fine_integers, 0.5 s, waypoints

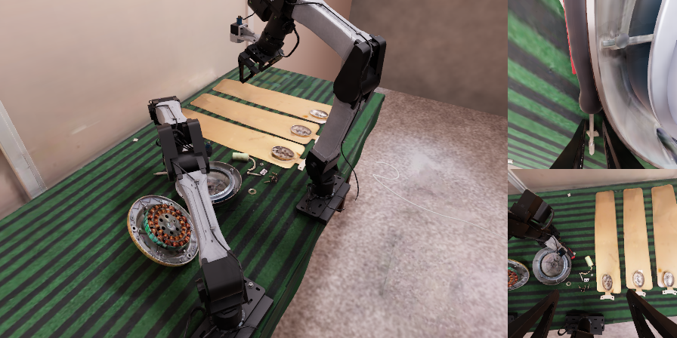R 276 -275 315, 48 1 -88, 0 -100 -1, 95. L 433 -75 14, 5 -7 -100, -64 76 -9, 25. Camera -240 488 700, 43 -65 -63, -83 -56 0
27614,-27523,31520,-30375,33,-7791,9460,43328,-7538,1432,-10693,29229,-1300,2502

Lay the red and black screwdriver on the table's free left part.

27613,-27520,31523,-30373,33,-7792,9460,43455,-7896,1897,-10603,29230,-1533,2418
